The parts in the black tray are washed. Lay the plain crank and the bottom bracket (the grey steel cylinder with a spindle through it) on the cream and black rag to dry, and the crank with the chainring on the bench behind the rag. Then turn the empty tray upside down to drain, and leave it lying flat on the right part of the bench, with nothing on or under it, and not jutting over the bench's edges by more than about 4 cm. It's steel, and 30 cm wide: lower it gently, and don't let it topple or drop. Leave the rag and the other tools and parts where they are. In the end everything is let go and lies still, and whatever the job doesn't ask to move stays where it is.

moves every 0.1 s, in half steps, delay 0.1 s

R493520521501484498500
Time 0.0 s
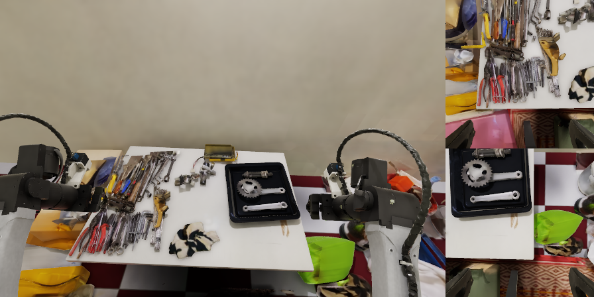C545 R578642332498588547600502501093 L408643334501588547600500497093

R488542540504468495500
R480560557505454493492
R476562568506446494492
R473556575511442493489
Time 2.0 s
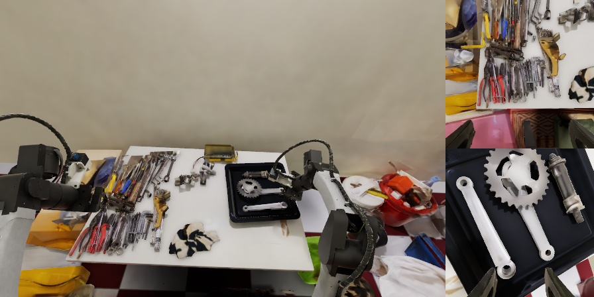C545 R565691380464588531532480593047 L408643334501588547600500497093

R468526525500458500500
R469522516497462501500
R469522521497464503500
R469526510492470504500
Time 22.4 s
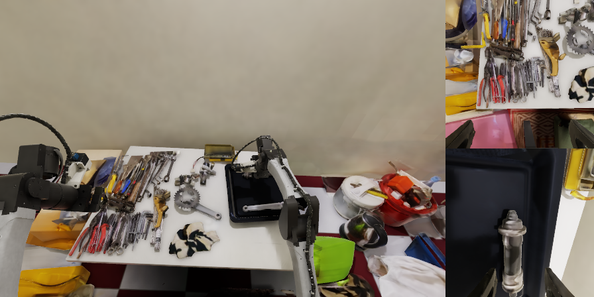C545 R542701412488589545491454589047 L408643334501588547600500497093

R523504530509506499500
R524504528508506501500
R524504528508506501500
R525506526508506501500
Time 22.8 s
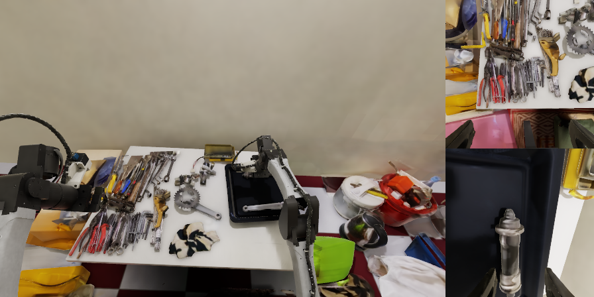C545 R542701413488588546491453588047 L408643334501588547600500497093

R522506523506506500500
R514502515504504499500
R504498508
R499496504
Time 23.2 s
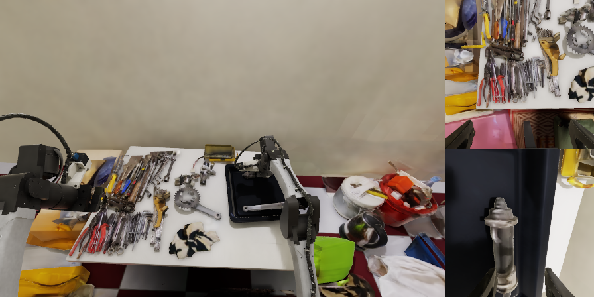C545 R546702416490587548493451587047 L408643334501588547600500497093

R498496499
R498496499
hold
hold
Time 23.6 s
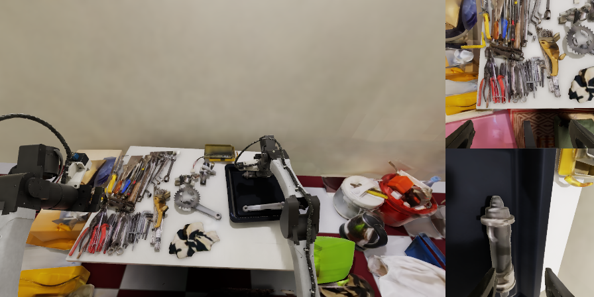C545 R546701416490587549493451587047 L408643334501588547600500497093

R503512499
R504526499
R503542497496502501500
R501550492492502499500
R500544494492502499500
R501546492492502499500
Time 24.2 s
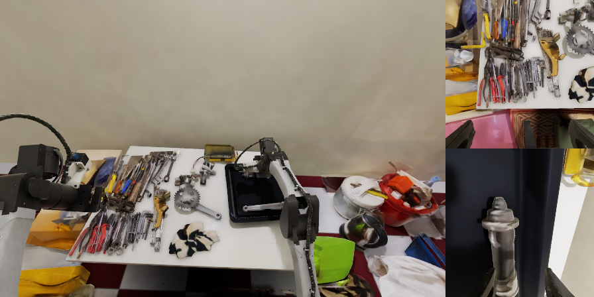C545 R546705416490587548493451587047 L408643334501588547600500497093

R501546490492502499500
R501540490492500499500
R501534492492500499500
R500534494494500500500
